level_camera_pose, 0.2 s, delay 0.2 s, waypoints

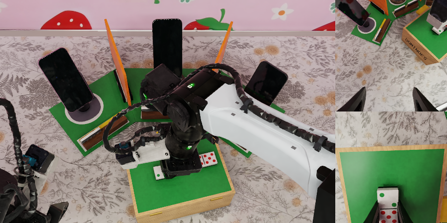R -1 649 268, -24 97 -11, -21 6 98, 26. L -207 565 178, 22 77 60, 89 9 -44, 68. Camera 759, 0 85 53, 100 0 0
R500662317476597489479506598026 L448641295522577560589509456068

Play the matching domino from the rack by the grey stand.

R501661318477597494477501597015 L451637300535578552580505440068
